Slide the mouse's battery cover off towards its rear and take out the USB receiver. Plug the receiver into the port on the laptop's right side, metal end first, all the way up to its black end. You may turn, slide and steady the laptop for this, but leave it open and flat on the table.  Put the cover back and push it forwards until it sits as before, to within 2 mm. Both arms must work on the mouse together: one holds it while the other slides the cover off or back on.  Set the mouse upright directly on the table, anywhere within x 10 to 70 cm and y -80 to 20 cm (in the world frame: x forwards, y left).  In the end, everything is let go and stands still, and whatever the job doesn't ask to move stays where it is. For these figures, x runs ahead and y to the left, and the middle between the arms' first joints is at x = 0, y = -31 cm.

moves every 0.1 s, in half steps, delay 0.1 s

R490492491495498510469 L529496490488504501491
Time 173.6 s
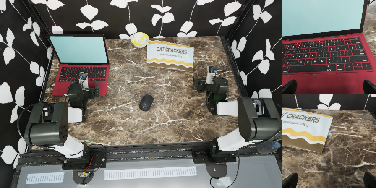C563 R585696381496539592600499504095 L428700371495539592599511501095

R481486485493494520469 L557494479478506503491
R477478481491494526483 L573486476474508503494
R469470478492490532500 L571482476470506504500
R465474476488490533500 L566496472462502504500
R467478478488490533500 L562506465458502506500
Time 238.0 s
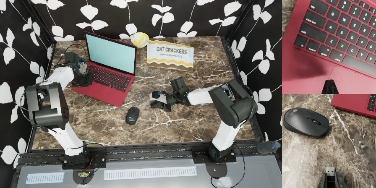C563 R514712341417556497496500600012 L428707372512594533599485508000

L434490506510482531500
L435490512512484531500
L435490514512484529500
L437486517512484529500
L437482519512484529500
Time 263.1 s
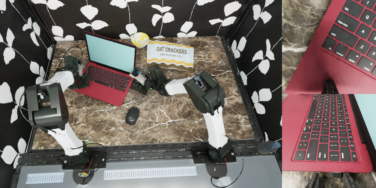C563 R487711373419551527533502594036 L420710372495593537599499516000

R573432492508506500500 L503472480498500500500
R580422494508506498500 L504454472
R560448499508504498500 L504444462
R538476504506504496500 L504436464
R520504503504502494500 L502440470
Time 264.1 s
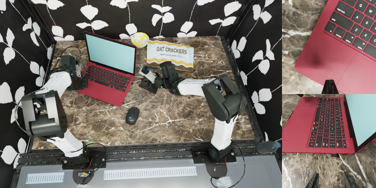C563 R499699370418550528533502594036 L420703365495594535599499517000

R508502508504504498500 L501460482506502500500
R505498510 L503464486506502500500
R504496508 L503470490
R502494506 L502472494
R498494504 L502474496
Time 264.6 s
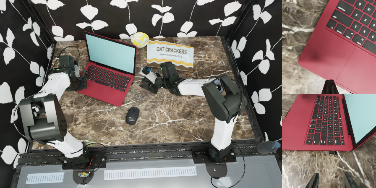C563 R500700370419551530535500594036 L420701364495593535599499517000

R498494502 L502474496
R498494502 L502474496
R498496500 L502478498
L502484498
L502494500
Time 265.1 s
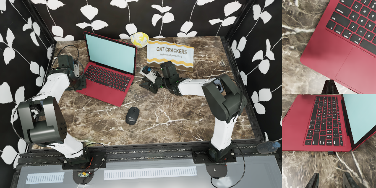C563 R500699371419551530535499594036 L420698363495593537599499516000

L500500500
hold
hold
hold
hold
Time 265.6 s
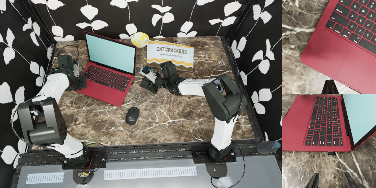C563 R500699371419550530535499594036 L420698363495593537599499516000

hold
hold
hold
hold
hold
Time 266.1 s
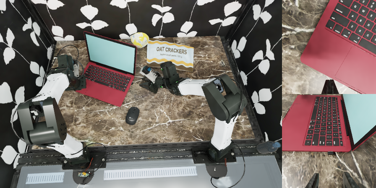C563 R500699371419550530535499594036 L420698363495593537599499516000

hold
hold
hold
hold
hold
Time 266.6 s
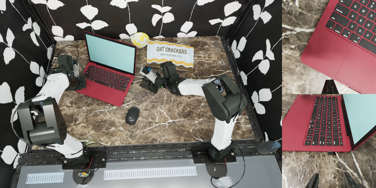C563 R500699371419550530535499594036 L420698363495593537599499516000

done
